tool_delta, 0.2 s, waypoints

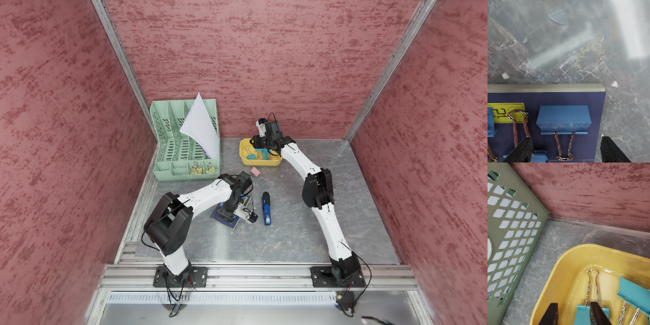R 61 759 729, -53 59 60, 85 35 40, 28. L -43 826 348, -1 100 -1, -46 -1 -89, 58. Camera 886, 1 79 61, 100 -1 0

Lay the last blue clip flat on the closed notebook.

R500500500500500500501 L501498491502500501499
